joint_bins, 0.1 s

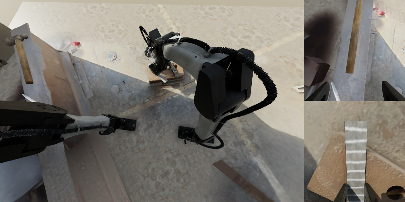R joints 36 120 94 -53 -4 -12, 353 40 59, 11 16 -98, 75 -66 -3, 25. L joints 74 92 113 -76 16 24, 146 572 343, 43 46 -78, 72 -70 -2, 77. Camera 57 1 565, 20 9 -98, 13 -99 -6

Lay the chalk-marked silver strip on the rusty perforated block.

128 128 129 126 128 128 134 128 128 128 128 128 128 208
